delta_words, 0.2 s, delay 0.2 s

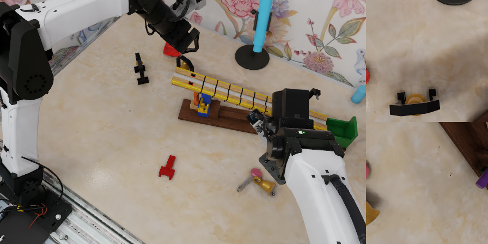R 230 585 292, 35 86 36, 74 -50 46, 51. L -2 537 619, 43 83 35, 63 -1 -77, 86. Camera 714, -1 83 55, 100 1 0

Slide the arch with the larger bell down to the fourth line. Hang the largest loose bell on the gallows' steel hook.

R left 27 down 30 near 21 tipnear 16 ccw 7 tipright 7 open 1 L left 9 down 7 away 14 tipaway 1 ccw 5 tipright 1 open 1
